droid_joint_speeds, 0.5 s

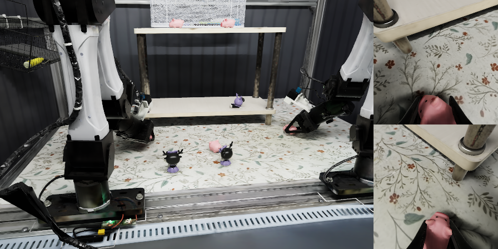R joints -18 98 32 4 -43 -53, 325 -289 21, 54 55 -64, 71 -70 0, 29. L joints -10 92 20 30 16 14, 325 207 19, 66 -38 -65, -50 -87 0, 41. Camera -445 175 364, 92 -12 -37, -13 -99 0

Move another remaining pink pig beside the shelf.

[-0.02, 0.07, 0.02, -0.01, -0.03, -0.09, 0.75, -0.01, 0.04, 0.00, 0.04, -0.01, -0.01, 0.42]
